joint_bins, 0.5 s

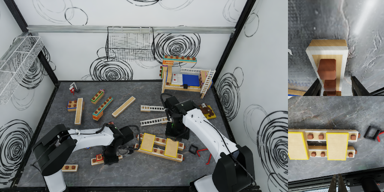R joints 23 83 70 -78 0 37, 217 -210 154, 0 -1 -100, -24 -97 1, 0. L joints -51 106 61 -59 -7 25, 176 117 19, -5 24 -97, -98 -22 -1, 48. Camera -131 -49 897, 64 -2 -77, -1 -100 1

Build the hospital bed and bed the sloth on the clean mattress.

128 128 128 128 128 128 0 128 128 128 128 128 128 133
